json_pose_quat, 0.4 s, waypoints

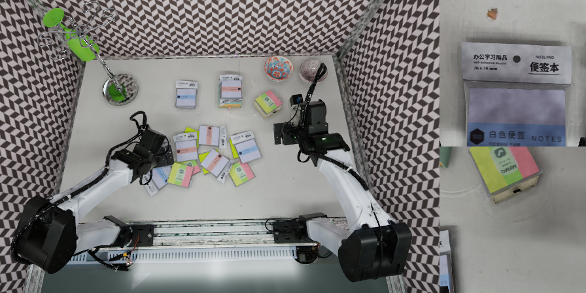R 330 -265 141, 57 7 -82, 12 -99 0, 94. L 273 205 44, 41 4 -91, 17 -98 3, 95. Camera 3 -25 891, 34 0 -94, -2 -100 0
{"right": {"position": [0.330, -0.265, 0.141], "rotation": [0.017, -0.953, -0.057, -0.298], "gripper": 0.094}, "left": {"position": [0.273, 0.205, 0.044], "rotation": [0.002, -0.974, -0.088, -0.209], "gripper": 0.095}}

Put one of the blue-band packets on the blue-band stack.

{"right": {"position": [0.331, -0.265, 0.141]}, "left": {"position": [0.271, 0.201, 0.027], "rotation": [-0.015, -0.976, -0.077, -0.205]}}
